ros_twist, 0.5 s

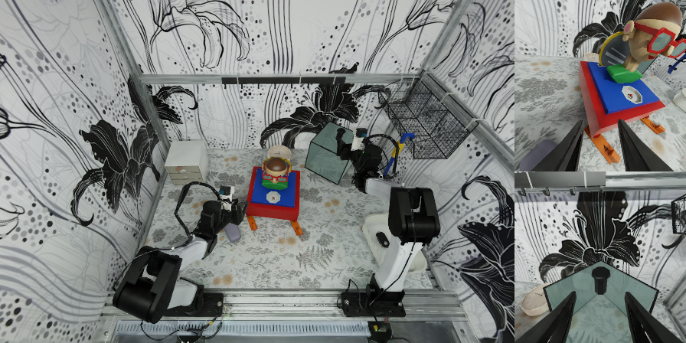R 578 -298 240, 99 12 -4, 12 -99 0, 69. L 330 153 135, 78 -53 -33, -45 -85 29, 44. Camera -137 80 901, 63 1 -77, 0 -100 -1

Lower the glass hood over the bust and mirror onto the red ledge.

right_twist: {linear: {x: 0.001, y: -0.003, z: 0.002}, angular: {x: 0.00, y: -0.01, z: -0.01}}
right_gripper: {position: 0.070}
left_twist: {linear: {x: 0.014, y: 0.157, z: -0.082}, angular: {x: 0.24, y: -0.33, z: -0.64}}
left_gripper: {position: 0.045}
